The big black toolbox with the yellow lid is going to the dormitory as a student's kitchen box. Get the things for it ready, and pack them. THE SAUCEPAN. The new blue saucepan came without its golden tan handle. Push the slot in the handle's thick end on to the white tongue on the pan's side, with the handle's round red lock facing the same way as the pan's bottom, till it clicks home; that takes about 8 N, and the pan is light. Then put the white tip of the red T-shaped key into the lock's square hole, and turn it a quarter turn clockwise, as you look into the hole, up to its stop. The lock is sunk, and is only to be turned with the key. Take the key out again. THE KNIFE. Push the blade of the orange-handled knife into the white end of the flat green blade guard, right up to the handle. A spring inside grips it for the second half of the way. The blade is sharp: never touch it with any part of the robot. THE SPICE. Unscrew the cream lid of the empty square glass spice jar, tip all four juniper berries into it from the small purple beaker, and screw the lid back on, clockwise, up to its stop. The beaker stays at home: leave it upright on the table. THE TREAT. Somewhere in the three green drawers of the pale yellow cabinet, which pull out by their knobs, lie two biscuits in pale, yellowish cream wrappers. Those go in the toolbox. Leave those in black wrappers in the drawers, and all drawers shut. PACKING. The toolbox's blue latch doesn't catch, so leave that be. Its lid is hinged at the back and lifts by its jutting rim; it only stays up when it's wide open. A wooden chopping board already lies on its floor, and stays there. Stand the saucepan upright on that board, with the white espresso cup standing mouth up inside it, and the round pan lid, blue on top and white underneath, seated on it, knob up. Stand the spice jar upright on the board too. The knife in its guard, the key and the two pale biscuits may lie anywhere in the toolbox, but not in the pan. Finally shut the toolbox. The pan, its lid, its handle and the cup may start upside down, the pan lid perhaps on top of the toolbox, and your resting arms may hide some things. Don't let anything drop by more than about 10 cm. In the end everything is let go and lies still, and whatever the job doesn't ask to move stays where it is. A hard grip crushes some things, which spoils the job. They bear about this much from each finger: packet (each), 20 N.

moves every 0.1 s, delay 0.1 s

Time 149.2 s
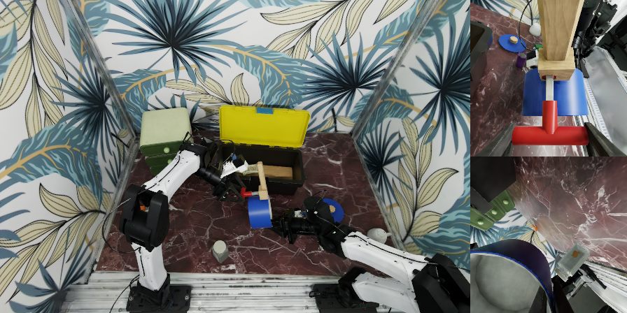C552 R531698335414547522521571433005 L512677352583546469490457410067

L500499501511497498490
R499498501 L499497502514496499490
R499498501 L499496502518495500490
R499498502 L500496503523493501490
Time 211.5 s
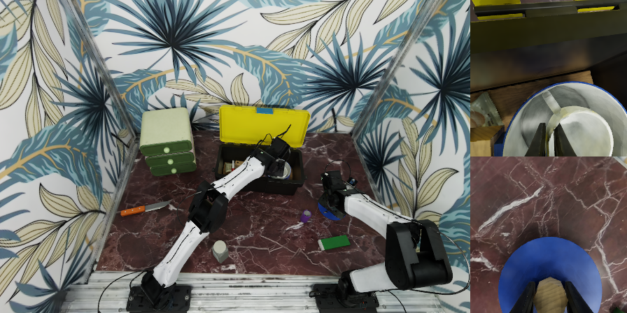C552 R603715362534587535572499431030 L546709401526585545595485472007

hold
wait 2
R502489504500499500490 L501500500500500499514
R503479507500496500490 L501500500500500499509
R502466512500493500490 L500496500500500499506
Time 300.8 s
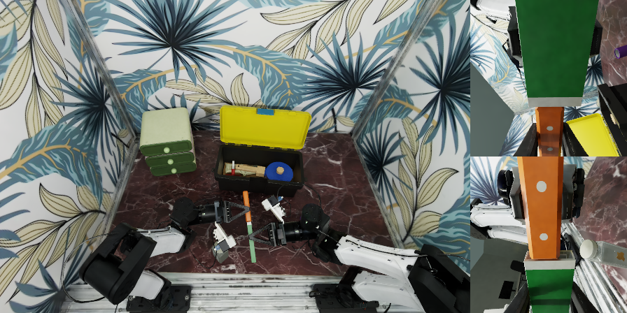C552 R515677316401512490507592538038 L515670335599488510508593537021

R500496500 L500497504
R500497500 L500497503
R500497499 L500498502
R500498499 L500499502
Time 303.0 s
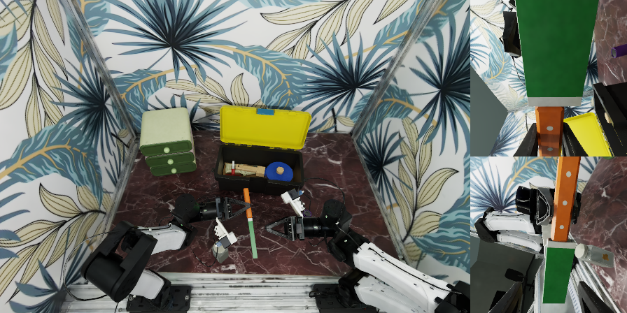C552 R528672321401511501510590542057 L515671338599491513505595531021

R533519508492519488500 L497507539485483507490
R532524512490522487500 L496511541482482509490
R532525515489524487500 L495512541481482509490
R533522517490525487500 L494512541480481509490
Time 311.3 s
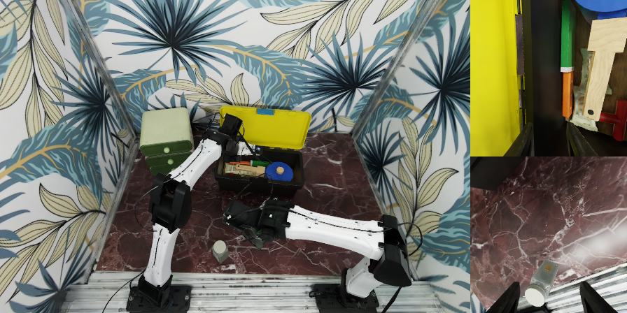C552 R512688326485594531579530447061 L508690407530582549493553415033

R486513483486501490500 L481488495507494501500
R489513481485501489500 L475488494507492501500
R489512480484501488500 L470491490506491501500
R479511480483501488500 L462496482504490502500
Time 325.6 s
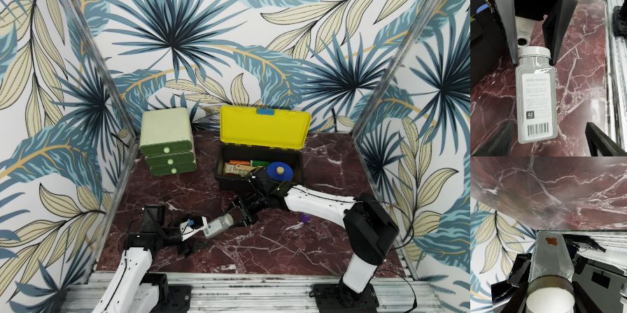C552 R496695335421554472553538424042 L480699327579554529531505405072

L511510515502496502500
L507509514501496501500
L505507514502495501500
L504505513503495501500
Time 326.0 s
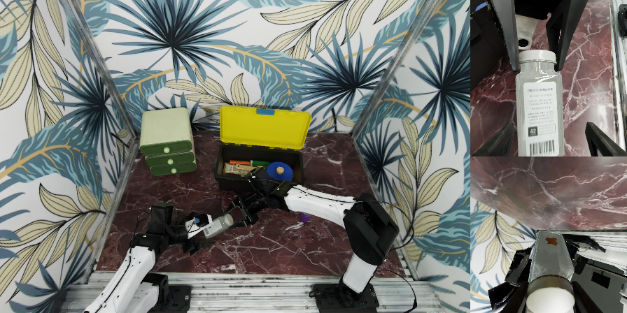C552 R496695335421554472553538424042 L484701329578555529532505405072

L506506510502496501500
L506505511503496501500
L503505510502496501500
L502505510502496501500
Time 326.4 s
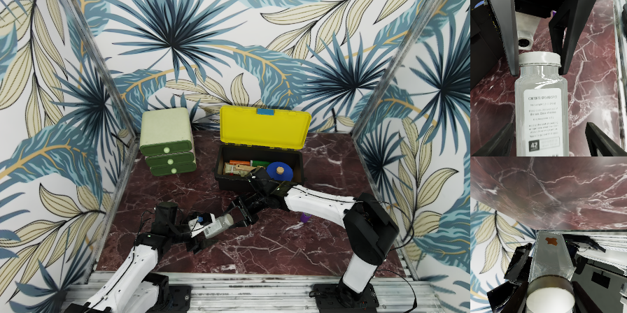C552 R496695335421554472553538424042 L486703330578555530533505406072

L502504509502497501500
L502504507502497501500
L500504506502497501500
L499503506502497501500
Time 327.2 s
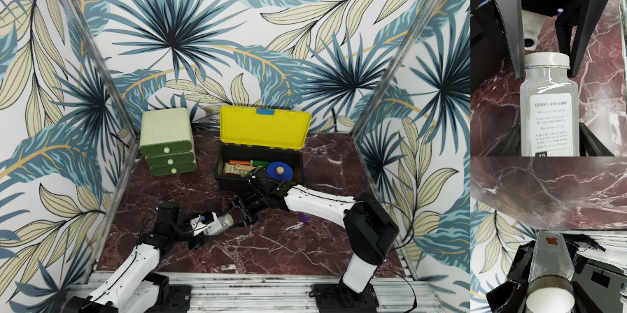C552 R496695335421554472553538424042 L487704332577555532534507406051

L500502501500499501460
L499501501500499501460
L499501501500499501460
R499498501
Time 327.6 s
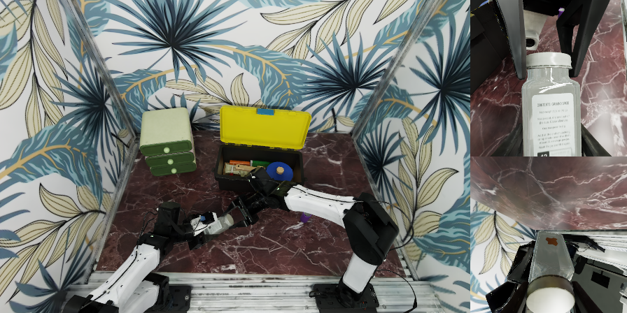C552 R496695335421555472553538424042 L487704332577555533535507407048

hold
hold
hold
R500498501
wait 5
L500500499499500500524
L500500499499500500524
L500500499499500500522
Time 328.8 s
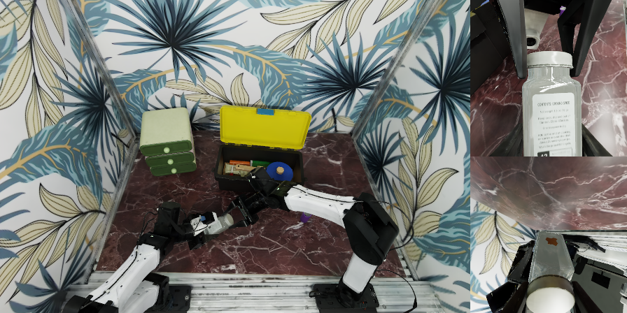C552 R495695336421554472553539424042 L487704333576555534536508407060

R501500498 L502499498
R502501497 L502498498
R502501497 L502498499
R502502497 L497494497
R502501497 L493491495
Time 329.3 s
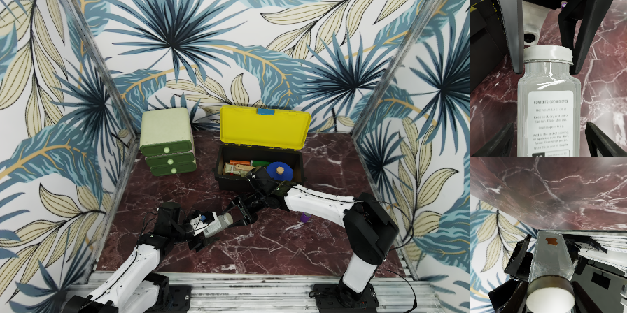C552 R495695336420554473552540425042 L486705333575556534537507407072

R502501498 L485485492
R502501498 L479479491502502498500
R501501498 L476476489501503498500
L477476484500505498500
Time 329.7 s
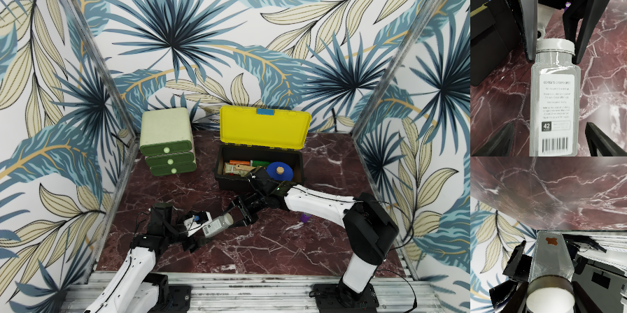C552 R495695336421554473553539424042 L480702332574556536540507409072

L482481482499507498500
L487483481499508498500
L496489483500508498500
L501491487500506497500
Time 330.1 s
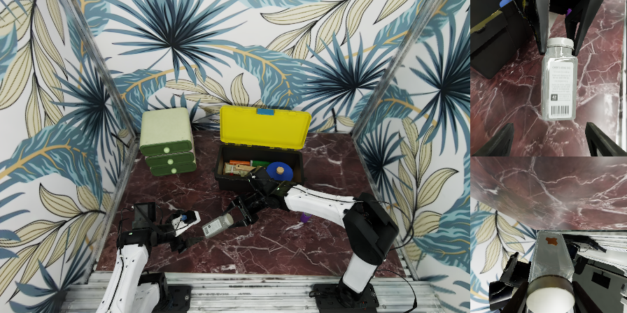C552 R495695336421554473553539424042 L473696330574557536539508408072

L504494491500505497500
L503493496501503497500
L502492499502502497500
L502492500502502497500
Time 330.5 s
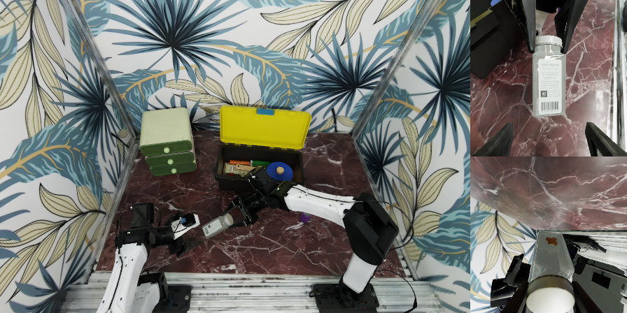C552 R495695336421554473553539424042 L473696327575558533536506407072

L501493501502501497500
L501494501
L501497500
hold
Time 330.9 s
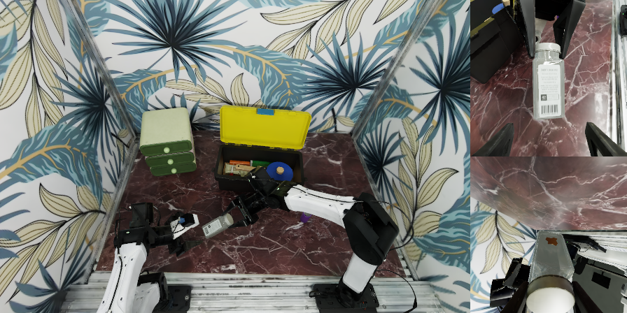C552 R495695336421554473553539424042 L473695327577555533535507407072

hold
hold
L504504502502498501500
L508507504504497502500
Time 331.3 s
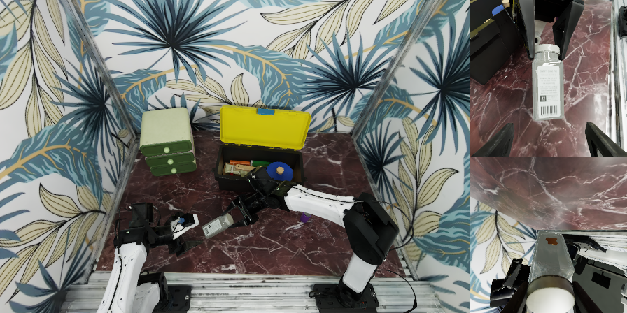C552 R495695336421554473553539424042 L474694327577555533535507407072

L515514507506495503500
L517521510506492504500
L510519513503490504500
L506514520504488503500
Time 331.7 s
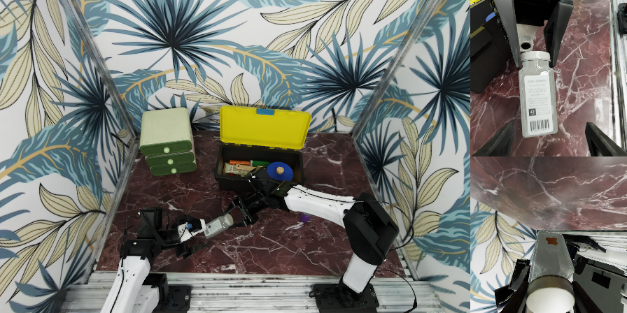C552 R496695336421554472553538424042 L480697325578553534532513406072

L505512523504488503500
L507514520504490503500
L506512517504491502500
L503510518504491502500
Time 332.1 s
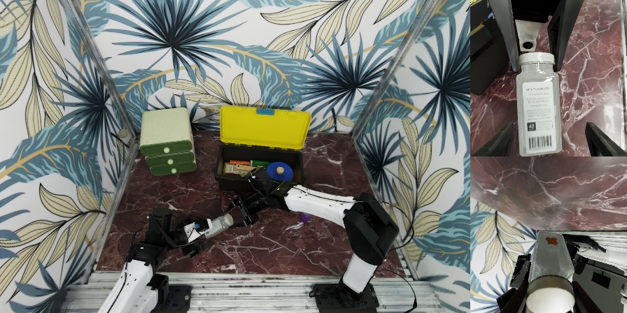C552 R496695336421554472553538424042 L483700328575553539536515408072

L502508516504492501500
L503508515503494501500
L503508513503494501500
L502507511503495501500
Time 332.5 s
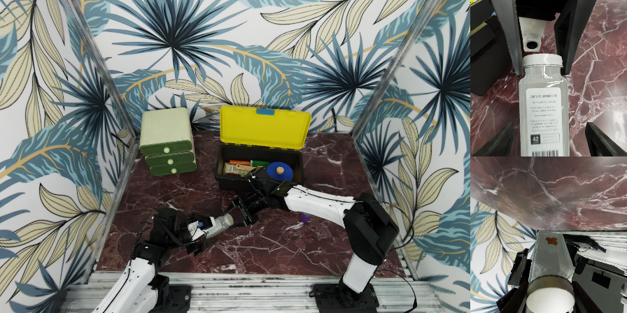C552 R496695336421554472553538424042 L485702331574553541539516409072

L501506510503495501500
L501506510503495501500
L501507508502495501500
L499506507502495502500
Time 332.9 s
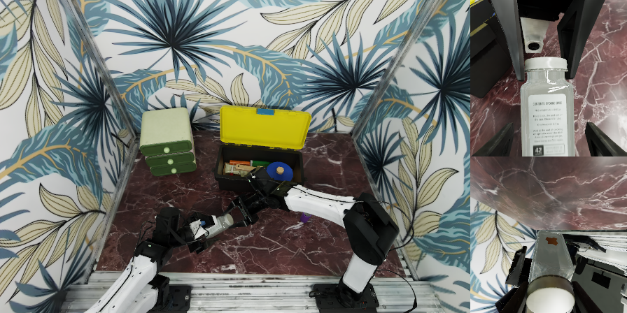C552 R496695336421554472553538424042 L487702332574553542539517410072

L498505506502495501500
L497505506502496501500
L498505505502496501460
L497505505502496501460
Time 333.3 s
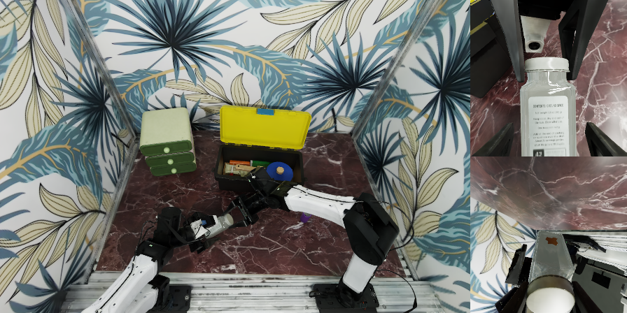C552 R496695336421554472553538424042 L487703333573553543540517410062

L498504504502497501460
L497503504501497502460
L498502503501498501460
L498502503501498501460
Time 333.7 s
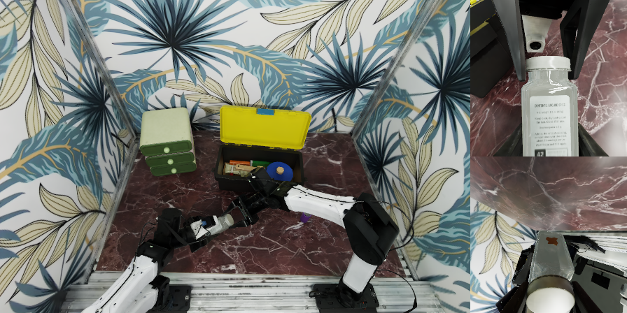C552 R496696336421555473553539425042 L487703333573552544541518410045

L498502502
L498501502
L498501502
L498502502
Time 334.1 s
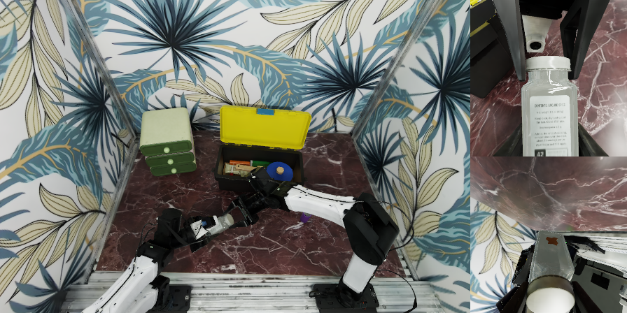C552 R496696336421555473553539425042 L487703333573552544541518411046

L498502502
L498501502
L498501502
L498501501
L498501501
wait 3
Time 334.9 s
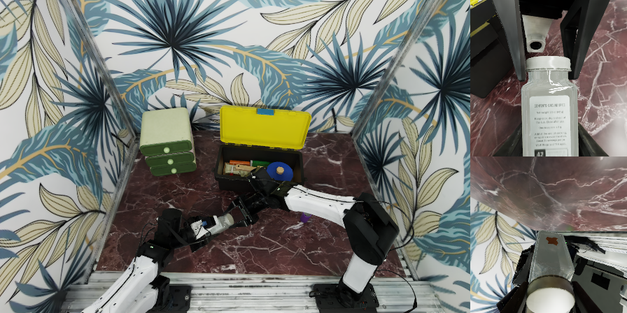C552 R496696336421555473553539425042 L487703333573552545541519411045

R500498500515489505490
R501498500531479510490
R501498500546469515490
R501498500555462518490 L500502498
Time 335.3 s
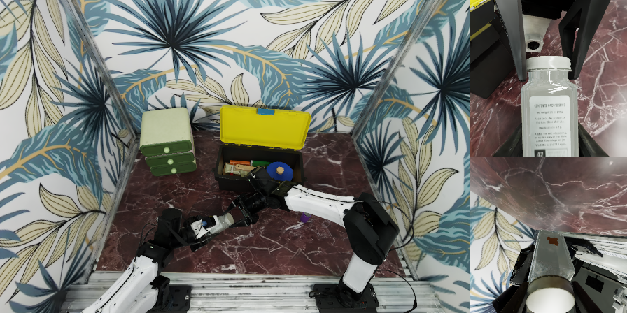C552 R496695336421555473556549433042 L487703334572552546541521411045

R502499499560459519490 L500502497497500500490
R502498498562458519490 L501502497497500499490
R502498497563457520490 L501502496496501499490
R502498498563457520490 L501503496496501499490
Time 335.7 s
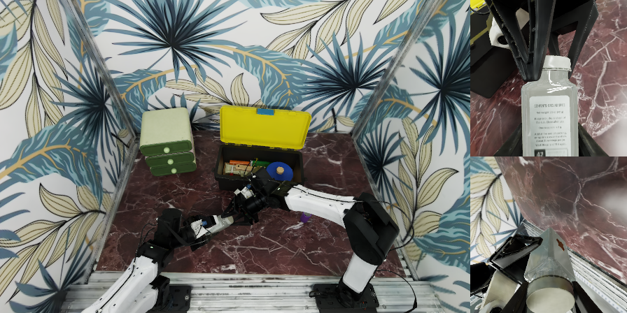C552 R496695336421555474560579486042 L487703334572551547542522412045

R503497498564456520490 L501503496497501500490
R502497498564456520490 L501502496
R502496498549466516490 L501502497
R500495497535475512490 L502499498
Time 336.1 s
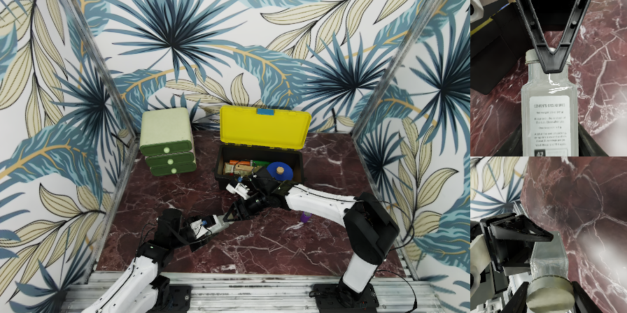C552 R497695336421556474540578547042 L486704334571554546544519412045

R501493498525482509490 L503496499502503499490
R501491499521485508490 L503496499502503499490
R504489500518488508490 L503496499502503499490
R506486501515490507490 L503496499502503499490
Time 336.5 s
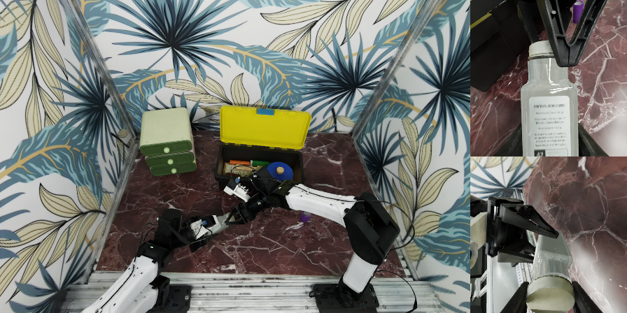C552 R498696336422557473528570566042 L486705333570554546544518412045

R508486502512491506490 L503496500502502499490
R508487501510492505490 L502497501
R508497502507495501490 L503492504504501498490
R507507500505496498490 L503489505505501498490
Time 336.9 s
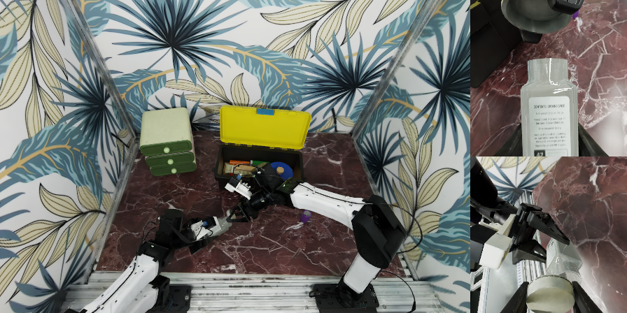C552 R498689336419552473519566573042 L486707332570557543543515411045

R506510499504497497490 L503489505505501498490
R505510499504497497490 L503489505505501498490
R505510499504497497490 L503490505505501498490
R505510499504497497490 L503492504504501498490
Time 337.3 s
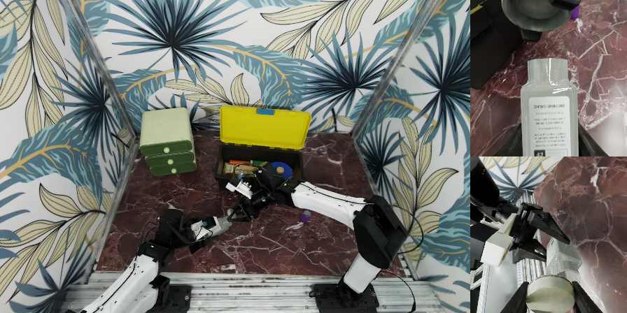C552 R499689336419552473518565574042 L486706332570556544542516411045

R504509500504498497490 L502494502
R503508501503499498490 L502496501
R502507503 L501498500
R501506503
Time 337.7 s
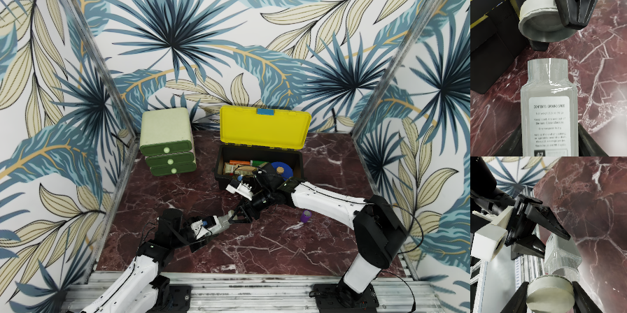C552 R500690335420554472516564576042 L486705333571554545542518411045

R501505502
R500505501
R500504501
R500503500
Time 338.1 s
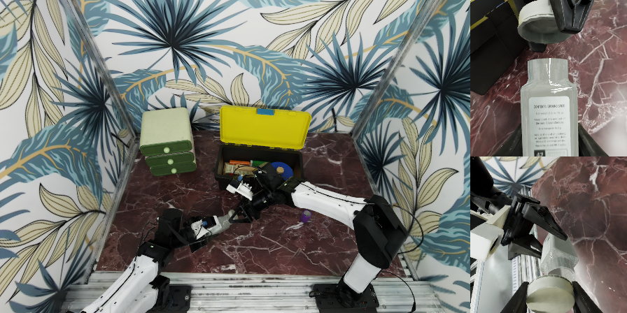C552 R500690336421555473517562577042 L486704333572554545542518411045

R500503500
R500503500
R500503500
R500503500
R500502500
hold
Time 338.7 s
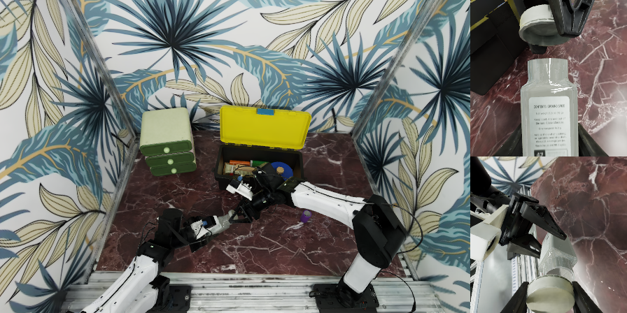C552 R500691336421555473517562577042 L486704333572553545542519411045

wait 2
R506502501501500496490
R512503502502500493490
R523505505504500487490
R530504507507500482490
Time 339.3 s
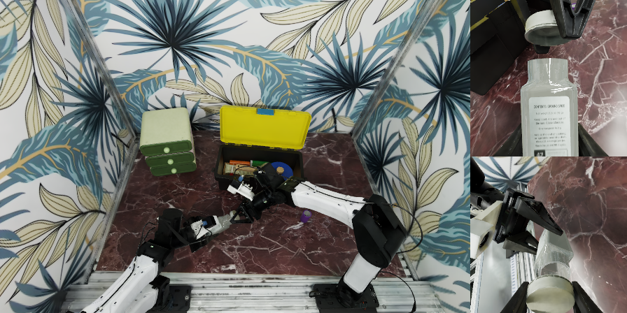C552 R502692336423558473521562576042 L486704333572553545542519411045

R538504508509499478490
R543506506509499475490
R548507504509498473490
R550507504509498472490
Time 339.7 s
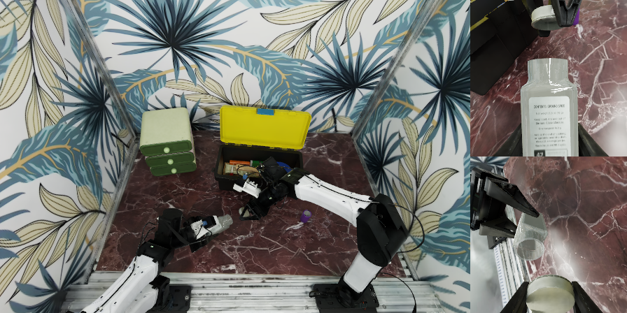C552 R511695340436574479533551579042 L486704333572553545542519411045

R551505504509498472490
R551503504510498472490
R551502505510498472490
R551501505510498472490
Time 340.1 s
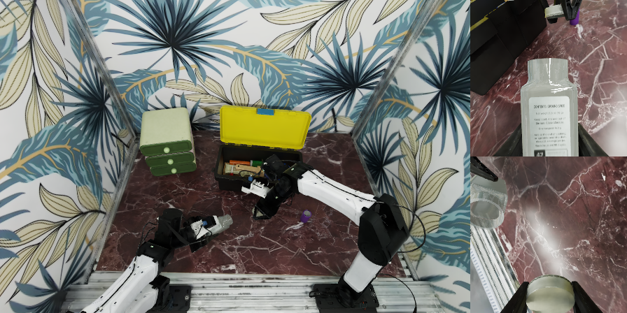C552 R525699343458590485545535582042 L486704333572553545542519411045

R551499507510498473490
R552498508510498473490
R547502507510498475490
R542506506509498478490
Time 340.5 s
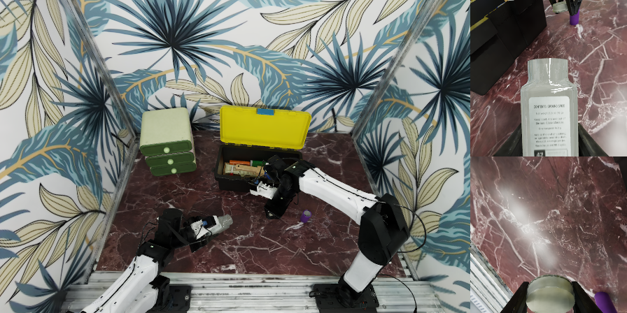C552 R538702346482598493551515585042 L486704333572553545542519411045

R531516503507498483490
R525526500504498488490
R516534500503498492490
R508538502503498496490
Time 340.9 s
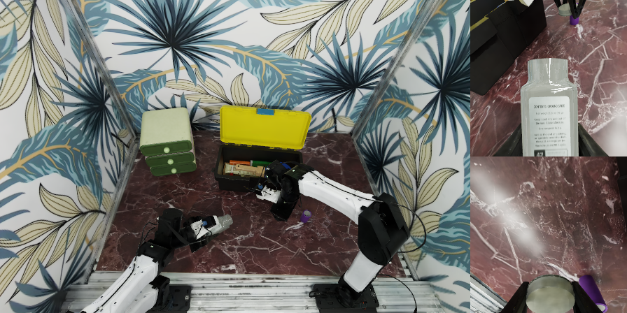C552 R546708346498600498552503585042 L486704333572554545542518411045

R503541503502498498490
R501541503502498499490
R500534504502498499490
R500528504503498500490
